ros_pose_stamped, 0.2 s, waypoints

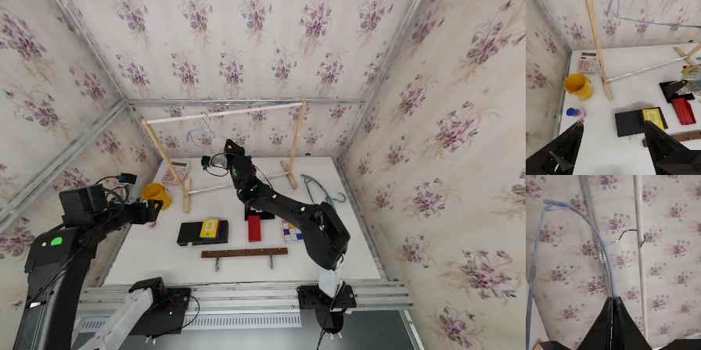R 459 58 372, 93 32 18, -12 -20 97, 7. L 245 315 292, 76 -6 -64, -8 -100 0, 79. Camera -56 -60 791, 64 -2 -77, -2 -100 1
right_pose: {position: {x: 0.4588, y: 0.0580, z: 0.3719}, orientation: {x: 0.411, y: 0.490, z: 0.657, w: 0.398}}
right_gripper: {position: 0.0070}
left_pose: {position: {x: 0.2451, y: 0.3147, z: 0.2921}, orientation: {x: 0.906, y: -0.037, z: 0.422, w: 0.016}}
left_gripper: {position: 0.0792}

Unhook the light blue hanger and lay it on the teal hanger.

right_pose: {position: {x: 0.4604, y: 0.0644, z: 0.3962}, orientation: {x: 0.429, y: 0.453, z: 0.649, w: 0.436}}
right_gripper: {position: 0.0000}
left_pose: {position: {x: 0.2451, y: 0.3147, z: 0.2921}, orientation: {x: 0.906, y: -0.037, z: 0.421, w: 0.017}}
left_gripper: {position: 0.0796}
